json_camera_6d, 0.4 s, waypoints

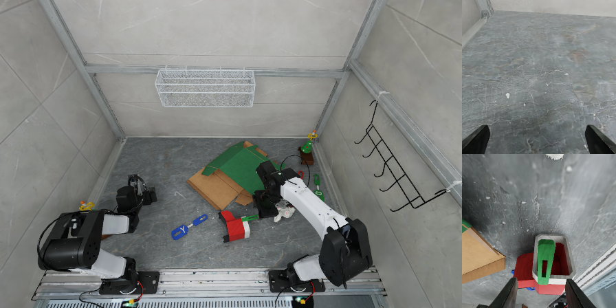R 105 231 796, -29 65 70, 22 76 -61, 46. L -405 160 929, -13 -36 92, 99 -9 11, 94. Camera 876, 2 -65 -76
{"right": {"position": [0.105, 0.231, 0.796], "rotation": [0.932, 0.019, 0.361, 0.221, 0.760, -0.611], "gripper": 0.046}, "left": {"position": [-0.405, 0.160, 0.929], "rotation": [-0.044, -0.927, -0.372, 0.990, -0.091, 0.109], "gripper": 0.094}}

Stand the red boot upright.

{"right": {"position": [0.097, 0.250, 0.812], "rotation": [0.933, 0.026, 0.360, 0.220, 0.749, -0.624], "gripper": 0.041}, "left": {"position": [-0.405, 0.160, 0.929], "rotation": [-0.044, -0.927, -0.372, 0.990, -0.091, 0.109], "gripper": 0.094}}
